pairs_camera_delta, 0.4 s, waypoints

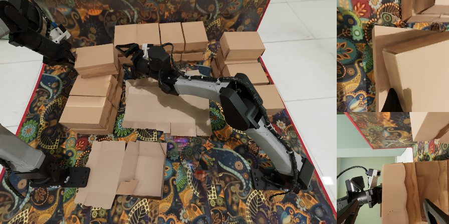R -186 -220 605, -88 -43 22, 0 47 88, 92. L -366 -193 597, 31 17 94, 95 -15 -29, 0. Camera 617, -1 -45 -89

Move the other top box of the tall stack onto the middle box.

R: position x=-17 y=+5 z=+17 rotation rx=-0.9 ry=+2.1 rz=-1.1 grip=+1 | L: position x=+16 y=-4 z=+4 rotation rx=+0.0 ry=-0.5 rz=-0.7
